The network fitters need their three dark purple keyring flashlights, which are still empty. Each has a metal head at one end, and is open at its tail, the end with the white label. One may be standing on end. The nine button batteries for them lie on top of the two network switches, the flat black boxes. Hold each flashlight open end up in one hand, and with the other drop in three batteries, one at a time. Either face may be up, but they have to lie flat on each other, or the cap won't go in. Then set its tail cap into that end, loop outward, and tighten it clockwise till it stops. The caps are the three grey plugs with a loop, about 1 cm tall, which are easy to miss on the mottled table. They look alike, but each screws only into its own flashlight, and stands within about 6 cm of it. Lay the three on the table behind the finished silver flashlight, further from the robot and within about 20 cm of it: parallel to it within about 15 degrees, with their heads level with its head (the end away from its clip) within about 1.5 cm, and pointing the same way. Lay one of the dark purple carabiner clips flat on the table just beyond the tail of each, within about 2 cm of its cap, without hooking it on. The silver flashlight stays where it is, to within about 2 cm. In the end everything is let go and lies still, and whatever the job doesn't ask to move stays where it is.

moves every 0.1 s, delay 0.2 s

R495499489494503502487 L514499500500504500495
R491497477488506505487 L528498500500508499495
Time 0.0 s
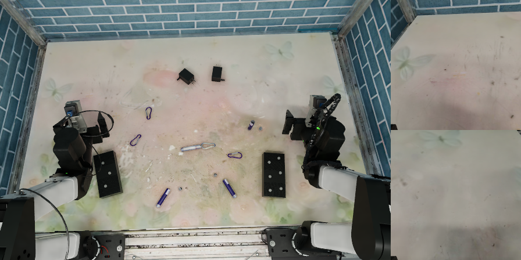C569 R582692337507547588600495495093 L410686332476539589597512521094

R484493460480510508470 L549496499500513499489
R481493448474514511477 L561493498500516498492
R480502438467518512466 L567490498501518497488
R482512431461520513478 L565488499501517497492
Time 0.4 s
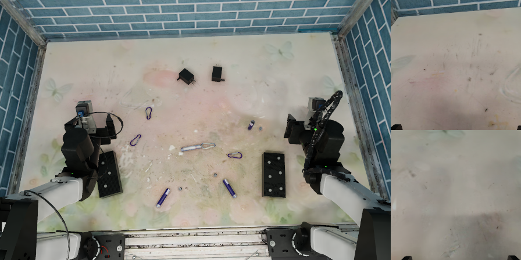C569 R578688331507554584600499492065 L421687333487540591599512509084

R484520423457521512477 L565487501502517497487
R487521419456522511488 L566488501501517496491
R487519418458523511493 L567492499501517496487
R486515418460523510500 L568497497499518497491
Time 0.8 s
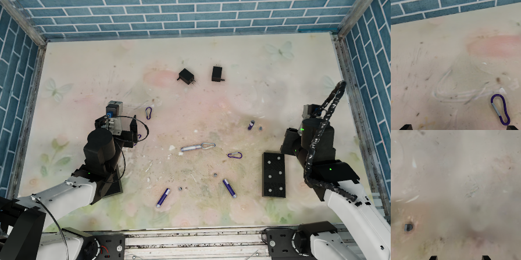C569 R569686315507578562598507479030 L444684332508539592599510487069

R485513419461523510500 L569499494499518497490
R482513420461522510500 L570498493499519497494
R484512429465519509500 L570498492500519496500
R485509437468517508500 L570500491500519496500
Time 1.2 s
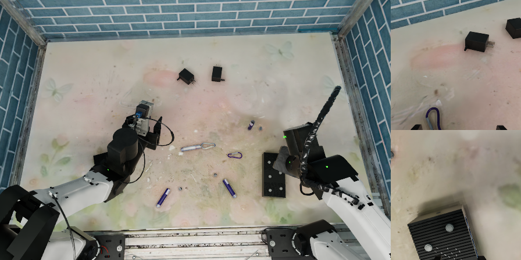C569 R563690295506595530592506461027 L467683331528539588594507467054

R491504456478513505500 L570501489500519496500
R495500472486508503500 L571499488501520496500
R498497483492505501500 L571497487501520495500
R500497488494503500500 L571496486502520495500
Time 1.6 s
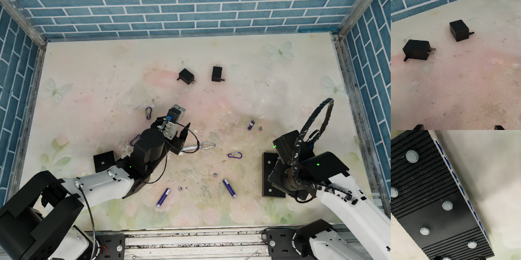C569 R559693280502600504585501447027 L489686328546541579585505447053

R501497489495502500500 L572497484502521495500
R501497490495501500500 L572498483502521495500
R501497492496500499500 L563497485502519495500
R501498495 L554497487502516495500
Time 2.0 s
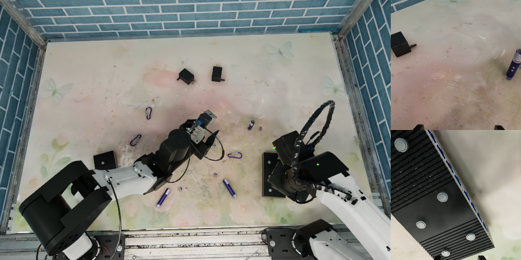C569 R558693278500600501583500445027 L511687323563540567572502431053

R501499497 L533496492502510496500
L518495496502506497500
L507495499502503498500
L505494501502502498500
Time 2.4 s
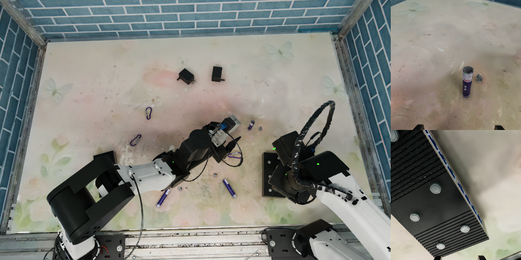C569 R558692277501600498583498445027 L526688320573538557561500421053

L504494502502501498500
L504494502502501498500
L504494502
L503496502
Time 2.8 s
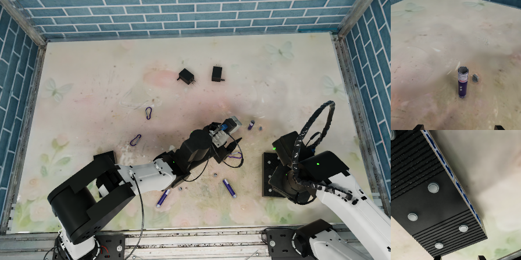C569 R559692277501600498583498445027 L527688319574538555560500420053

L502497501
hold
hold
hold
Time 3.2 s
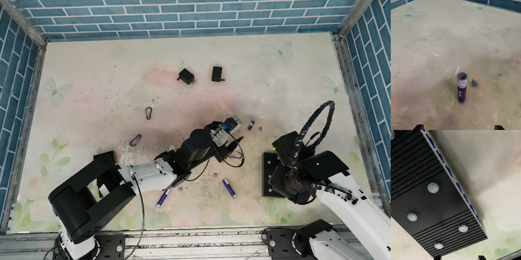C569 R559692277501600498583498445027 L528687320575536555559500420053

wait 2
R502508501 L509508505500500500493
R505515501 L517515510500500500493
R505518500 L524521513500500500485
R505518497 L523522511500500501489
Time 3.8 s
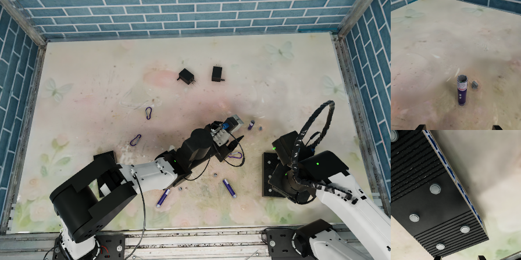C569 R558692277501600499583499445027 L529688321575536556559500420048

R504515498 L521516509500500500494
R504512498 L518511508
R504510497 L511506505
R503510496 L508505504
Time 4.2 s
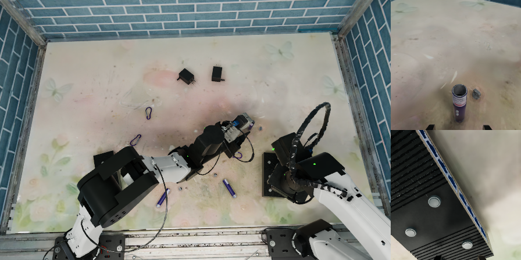C569 R559696278501600499584499445026 L537695325575536555559500419035

R503511495 L508504503
R504511495 L509504504
R504511495 L508506503
R504508495 L507508503
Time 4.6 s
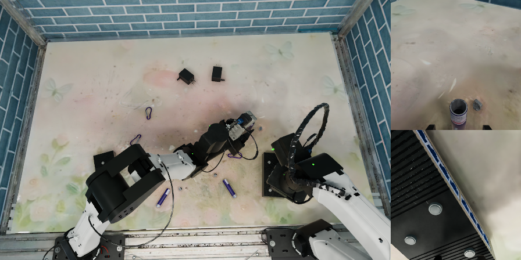C569 R559698278500600500584499445026 L540696327576535555559500419035

R504507494 L506509503
R504506494 L506509503
R504506494 L504509501498499503500
R504506494 L501509499498499503500
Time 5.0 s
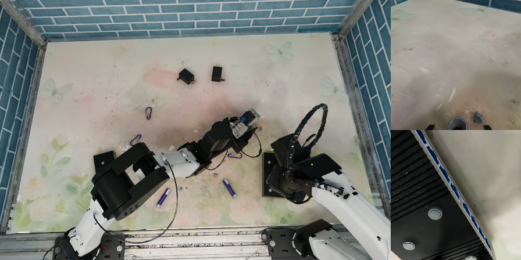C569 R559699278500600500584500445026 L543696329576533555558500419035

R504506494 L499510497498499503500
R504504495 L498510497498499503500
R503504495 L498510498498499503500
R503504495 L498510498498499503500
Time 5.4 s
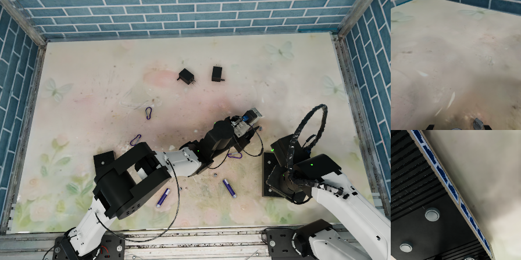C569 R559699278500600499584499445026 L544696330577533555558500419035

R503504495 L497509498498499503500
R503504495 L498507499498499503500
R503504495 L498504500
R503504495 L498503500
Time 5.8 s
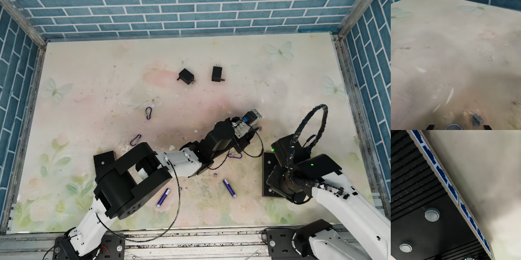C569 R559699278500600499584500445026 L544697329576535555558501419035

R503504495
R503504495
R503504495
R503504495
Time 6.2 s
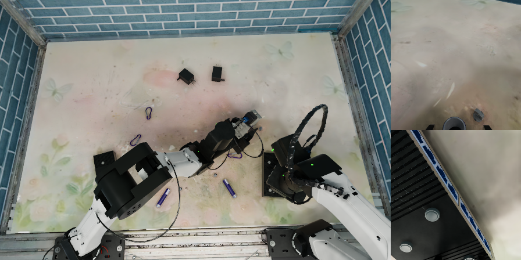C569 R559699278500600499584500445026 L543699329575537555559501419035

R503504495
R503504495
R503504495
R503504495
R503504495
R503504495
R503504495
R503504495
R503504495
R503504495
R503504495
R503504495
R503503495 L500498501500500499494
R503501495 L499498501500500499494
R503499495 L499497502500500499489
R503498496 L498498502500500499492
R503499495 L499498501500500499488
R504500494 L499498501500500499491
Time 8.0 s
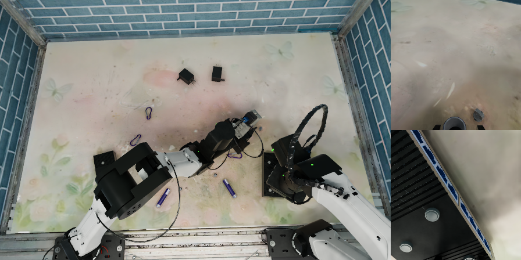C569 R559699278500600499584500445026 L543699329575537555559501419024

R504500494 L499497500500500499491
R503500494 L499498501
R503500494 L500498500
R503500494 L500498500
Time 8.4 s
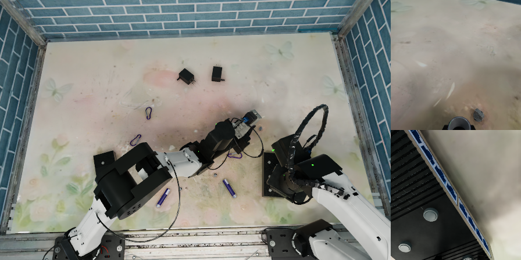C569 R559699278500600499584500445026 L543699329575537555559501419013

R503500495 L500498500
R502500497 L500498500
L499498500
L500498500
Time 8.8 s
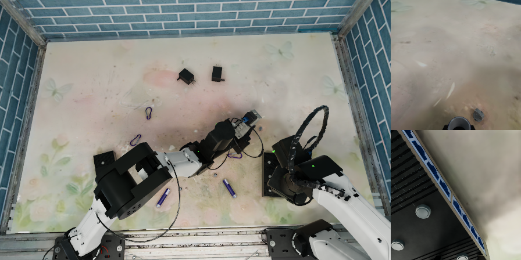C569 R559699277501600498584499445026 L543699329575537555559501419013

L500498500
L500498501
L500498500
L500498501
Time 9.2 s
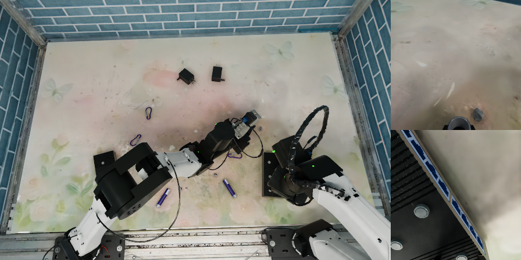C569 R560699277501600498584498445026 L543699329575536555559500419013

L500498501
hold
hold
L500498501
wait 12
L496491498498500504500
L491484496495500508500
L480483496490500515500
L471489497485500522500
L462506500481501528500
L456521499477502533500
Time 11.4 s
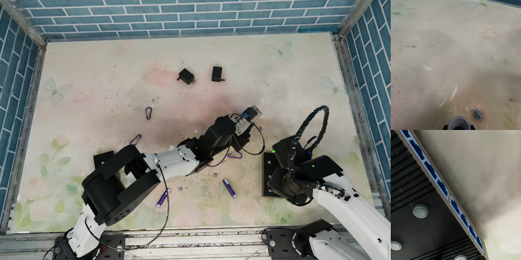C569 R560699277501600498584498445026 L540691329572543554560500420013

L450533495475502536500
L447537490473503537500
L446535487472503537500
L446535486472504537500
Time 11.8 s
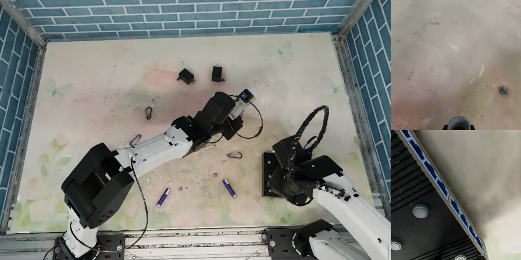C569 R560699277501600498584498445026 L529687334558566547561502421013

L447543484471503537500
L446555480470503538500
L455562476474503531500
L465560475481503523500
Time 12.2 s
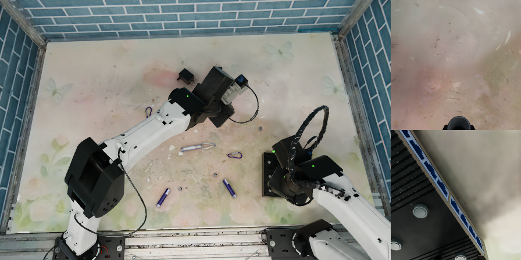C569 R560699277501600498584498445026 L519685338540585534561503421013

L476552478486503516500
L487545485490502511500
L492544490492502509500
L494544491493501509500
